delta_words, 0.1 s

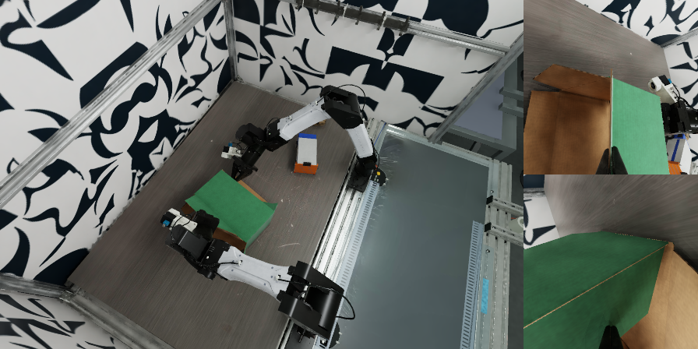R -104 863 472, -58 55 -60, 45 83 32, 0. L -183 769 305, -19 50 84, 47 -71 53, 3. Camera 944, 0 87 50, 100 0 0

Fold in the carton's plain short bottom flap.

R right 2 down 3 away 6 cw 1 L close 3
